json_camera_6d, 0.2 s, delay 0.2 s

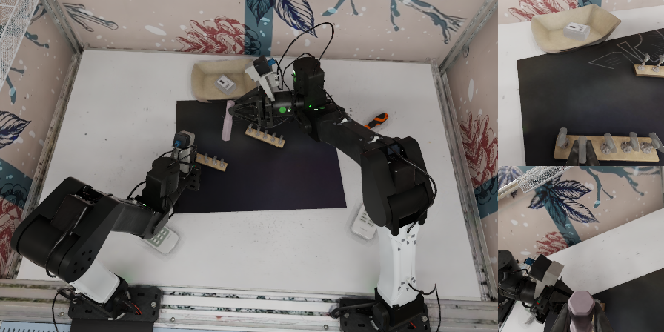R -36 -134 834, -99 8 6, 0 -64 77, 19. L -145 -28 928, 28 -59 76, 95 29 -12, 5. Camera 891, 2 -42 -91
{"right": {"position": [-0.036, -0.134, 0.834], "rotation": [-0.102, -0.768, -0.632, -0.001, -0.635, 0.772], "gripper": 0.019}, "left": {"position": [-0.145, -0.028, 0.928], "rotation": [0.149, -0.753, -0.641, 0.948, 0.293, -0.124], "gripper": 0.005}}

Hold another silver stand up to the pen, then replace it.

{"right": {"position": [-0.036, -0.134, 0.834], "rotation": [-0.102, -0.769, -0.632, -0.001, -0.635, 0.773], "gripper": 0.007}, "left": {"position": [-0.137, -0.022, 0.957], "rotation": [0.163, -0.735, -0.658, 0.937, 0.325, -0.131], "gripper": 0.002}}
